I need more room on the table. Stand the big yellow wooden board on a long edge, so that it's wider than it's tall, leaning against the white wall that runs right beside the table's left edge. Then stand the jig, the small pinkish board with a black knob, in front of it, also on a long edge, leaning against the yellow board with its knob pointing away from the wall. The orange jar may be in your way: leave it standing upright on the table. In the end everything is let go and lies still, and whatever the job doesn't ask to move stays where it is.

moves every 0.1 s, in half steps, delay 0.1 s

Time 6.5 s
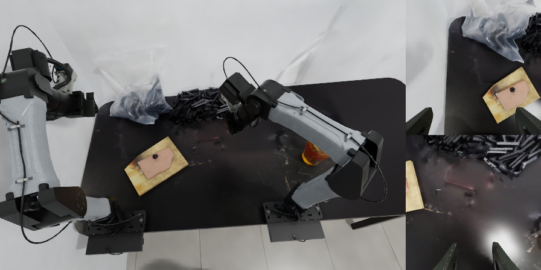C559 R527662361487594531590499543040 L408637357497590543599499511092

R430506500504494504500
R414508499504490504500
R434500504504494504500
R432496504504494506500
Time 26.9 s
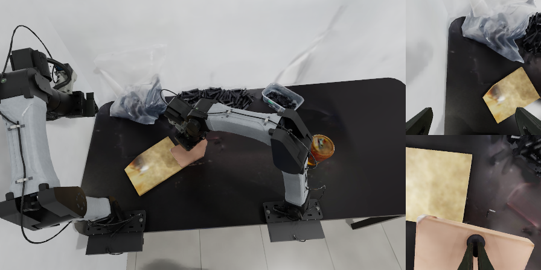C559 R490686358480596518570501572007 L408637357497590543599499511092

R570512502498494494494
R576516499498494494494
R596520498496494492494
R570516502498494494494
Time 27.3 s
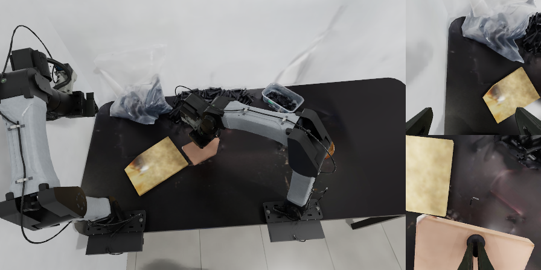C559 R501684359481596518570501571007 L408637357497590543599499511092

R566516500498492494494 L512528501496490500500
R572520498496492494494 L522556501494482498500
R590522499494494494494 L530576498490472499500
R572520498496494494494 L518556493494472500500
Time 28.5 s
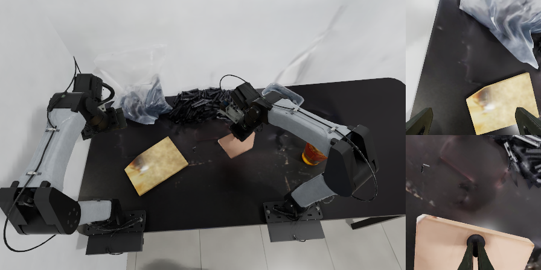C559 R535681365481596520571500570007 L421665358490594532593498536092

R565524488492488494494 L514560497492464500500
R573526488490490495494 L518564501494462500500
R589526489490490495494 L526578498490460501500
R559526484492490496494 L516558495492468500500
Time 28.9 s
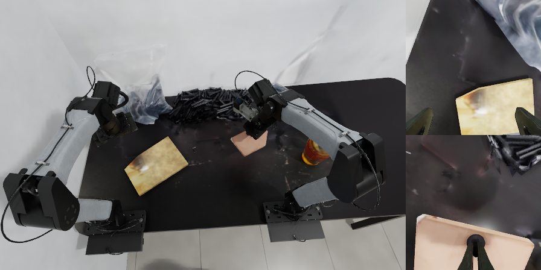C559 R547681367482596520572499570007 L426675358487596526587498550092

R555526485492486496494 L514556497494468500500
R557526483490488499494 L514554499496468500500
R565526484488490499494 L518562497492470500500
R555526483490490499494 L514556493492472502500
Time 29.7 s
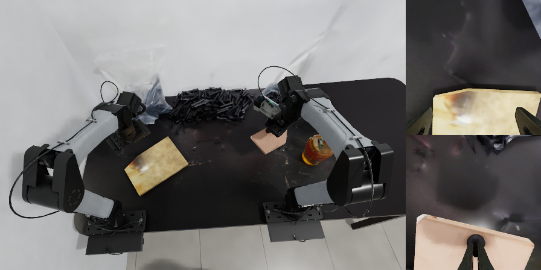C559 R564680368483596521571497571007 L433689358486598517574499568092

R501526480490494501494 L498530494496492506500
R501526482490496501494 L500526494498494506500
R501526482490496501494 L498526494498496506500
R501526482490496501494 L498526494498496504500
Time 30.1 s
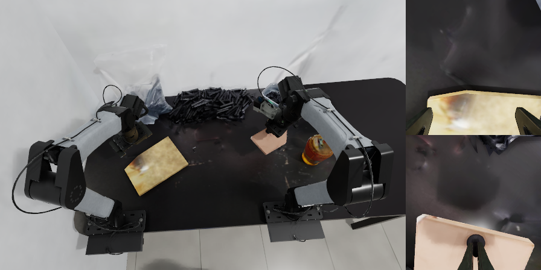C559 R564680368483596520569498572007 L434693358485598516571499570092

R501526482490496501494 L496524494496496504500
R501526482490496501494 L496518494496496504500
R501526482490498501494 L496512496498496504500
R501522484490498501494 L496510496
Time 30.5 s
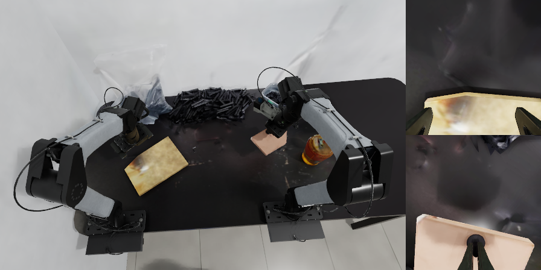C559 R564681367482597519569498573007 L434696358485598515571500571092

R499516490492498500494 L496510494
R500514492494498500494 L496508494498498506500
R502514492494500500494 L496508494
R502514492494500500494 L496506496
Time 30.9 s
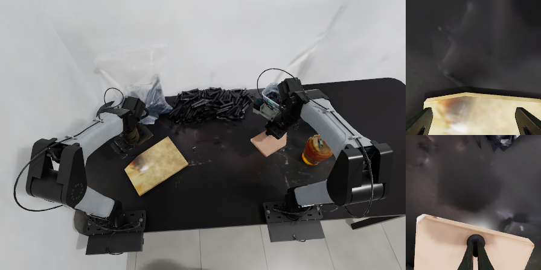C559 R564681367482597518568499573007 L434696358485598515570500571092

R502514492494500500494 L496506496
R500514492494500500494 L496508496
R500514492494500500494 L496508496
R502514492494500500494 L494508496
R502514492494500500494 L494506496
R500514492494500500494 L494506496
R500514492494500500494 L496508496
R500514492494500500494 L496506496
R500514492494500500494 L494506496
R500514492494500500494 L494508496
R500512494 L494508496
R500508498 L494508496
R500506500 L494506496
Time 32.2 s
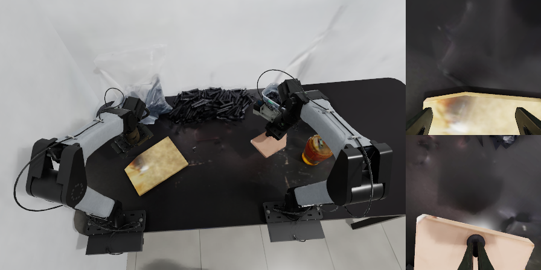C559 R564682366482597517568500573007 L434696358485598515571500571092

R500506500 L494508496
R502504500 L496506496
R502504500 L496506496
R502504500 L496506496
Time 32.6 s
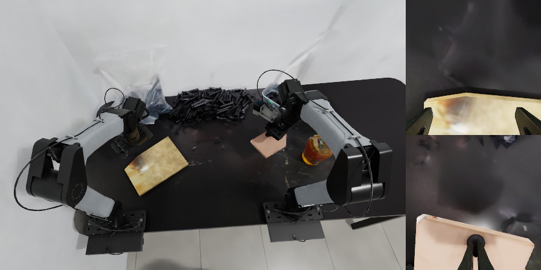C559 R564683366482597516568501573007 L434696357484598515570501571092

R500504500 L496506496
R500504500 L496506496
L496506496
L496506496
L498504498
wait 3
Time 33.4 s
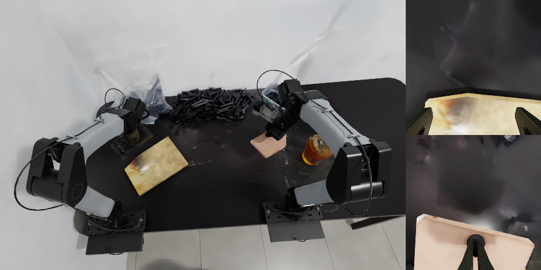C559 R564683366482597515568501573007 L433696357483598515570501571092

hold
hold
hold
hold
L498516500
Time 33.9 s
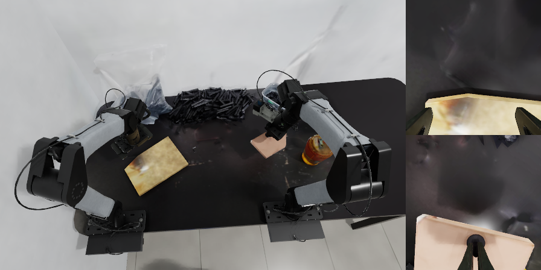C559 R564683366482597515568501573007 L433697357483597514570502571092

L498530502
L494546500
L492554500
L490552499
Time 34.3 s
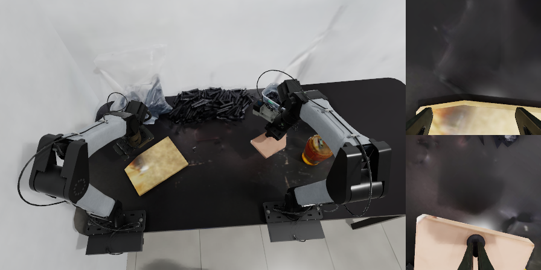C559 R564683366482597515568501573007 L434702359483597516570501572092

L490548497
L494534494
L496524492
L501514488
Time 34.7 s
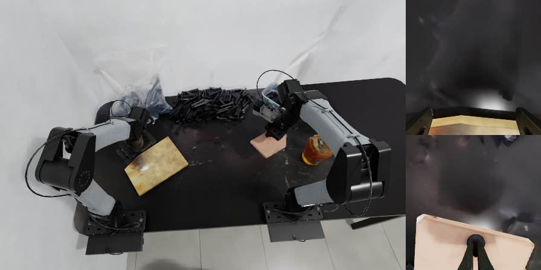C559 R564683366482597515568501573007 L434710358483597515570501572092

L507508486
L523504477496500498500
L540498471
L556496463496500494500
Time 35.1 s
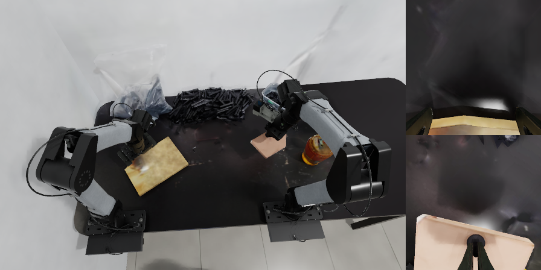C559 R564683366482597515568501573007 L435711356482597515570503571092

L567496454495500490500
L575498445493500486500
L581498443493500484500
L561498456493498486500
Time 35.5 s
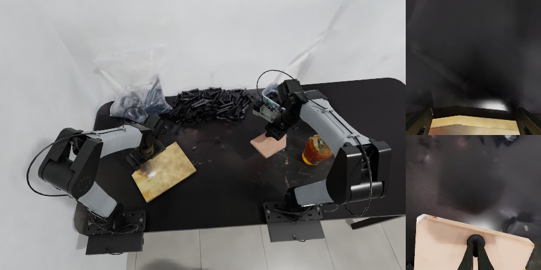C559 R564683366482597515568501573007 L445711351482597514573504568092

L563496456491500487500
L569496454491502487500
L562496460493502486500
L568494460491504485500
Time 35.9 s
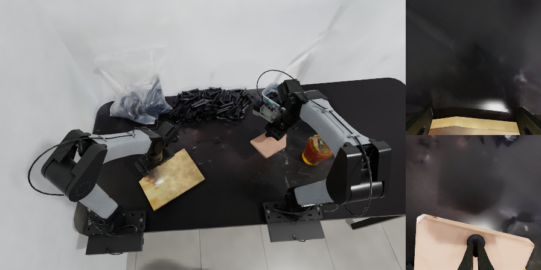C559 R564683366482597515568501573007 L454711344484598513575503566092

L574494457489506485500
L566494466491506487500
L572494464489508487500
L580492461489512487500
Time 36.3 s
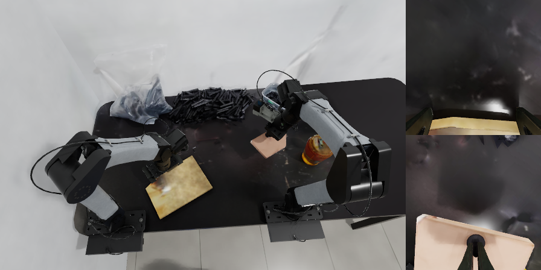C559 R564683366482597515568501573007 L462712338487599511578503562092

L570492468491510487500
L574492463489512487500
L578492459487514487500
L570492464489514489500
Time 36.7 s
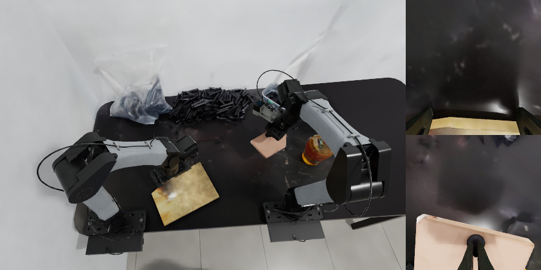C559 R564683366482597515568501573007 L471712333490599510583503555092

L572492458487516487500
L577490451485520489500
L568490460487516489500
L567492456485518489500
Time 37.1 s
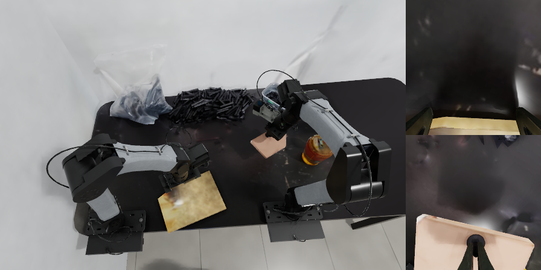C559 R564683366482597515568501573007 L480712327493599508589503546092

L565492454485520491500
L565490454487522491500
L559490456487520491500
L550490463487518491500
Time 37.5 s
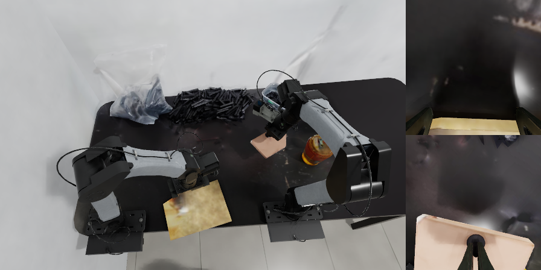C559 R564683366482597515568501573007 L488712321495600506593503536092

L544490467488516493500
L536490474488512493500
L535490476488512493500
L533492476490512493500
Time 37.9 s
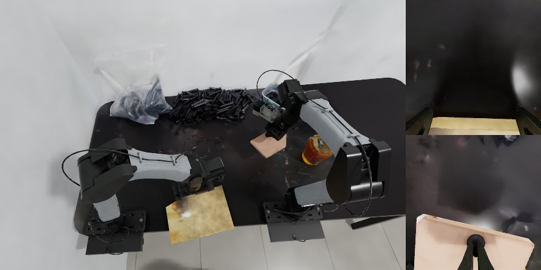C559 R564683366482597515568501573007 L491712318496600504595503531092

L534490474490514493500
L534490474490514493500
L535490476490514493500
L531490478490512495500
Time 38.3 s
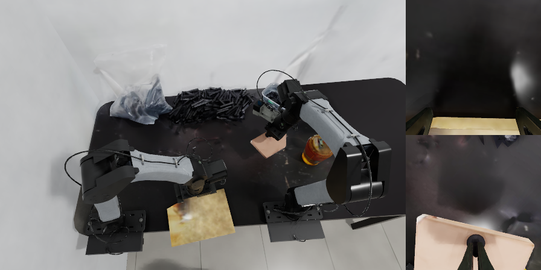C559 R564683366482597515568501573007 L494712315496600503596503527092

L527492480490510495500
L523492485490508495500
L519490487492508494500
L519490487492508494500
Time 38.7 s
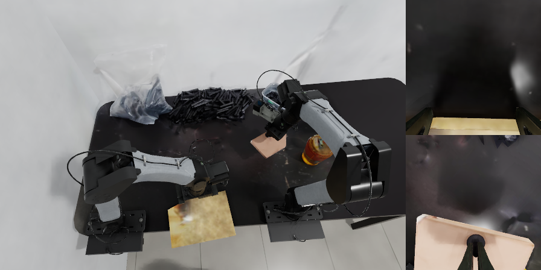C559 R564683366482597515568501573007 L495712314496600503597503526092

L519490489492506494500
L519490489492506494500
L519490489492506494500
L519490489492506494500
L519490489492506494500
L517492491494506494500
L512494493496504496500
L506496496
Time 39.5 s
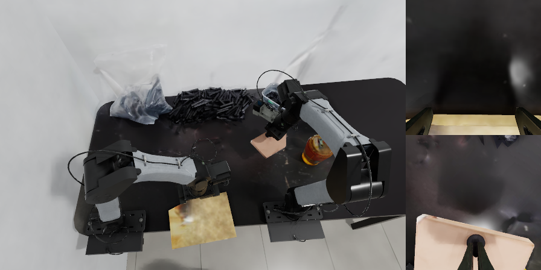C559 R564683366482597515568501573007 L497711313498600500597502523092

L504498498
hold
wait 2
L499454510
L495408522
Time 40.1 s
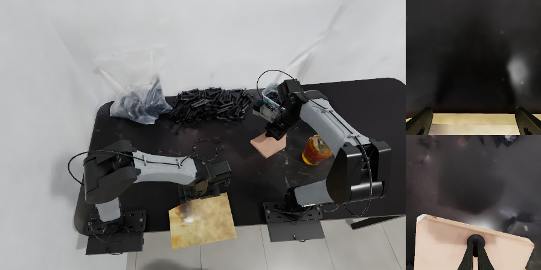C559 R564683366482597515568501573007 L497710313497600499597503522092

L507406518508514498500
L519416511520528493500
L514438501526538500500
L508446496530544506500
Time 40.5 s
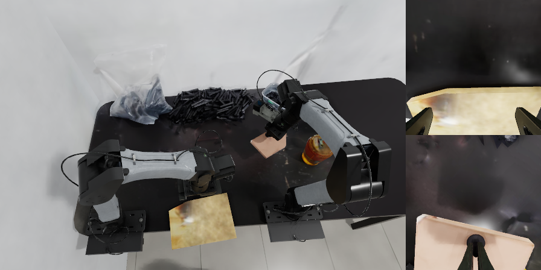C559 R564683366482597515568501573007 L497699311494600498599506514092

L510450499532546506500
L508452504534546504500
L508456504536546504500
L508460504536546506500
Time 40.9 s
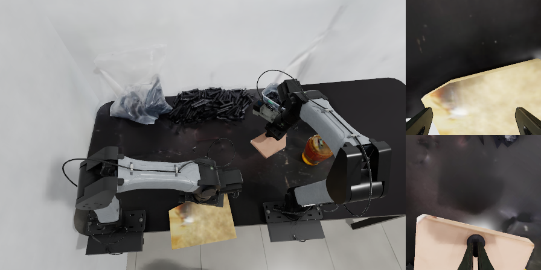C559 R564683366482597515568501573007 L499694307490599511599511489092

L510464503536544506500
L512468503536544504500
L510476503536544506500
L510480503537544508500
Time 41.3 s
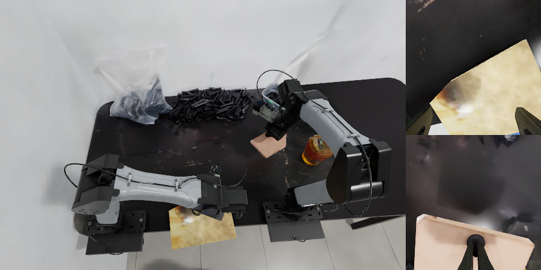C559 R564683366482597515568501573007 L500691303490597524594517469092

L510482501537544510500
L510484499537544510500
L512488499537544512500
L514488499539544512500
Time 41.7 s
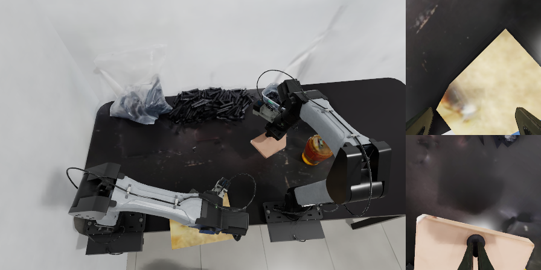C559 R564683366482597515568501573007 L502690298495592539581527448092

L514490497539544512500
L514488495539544510500
L514486493539544510500
L514488493541544510500
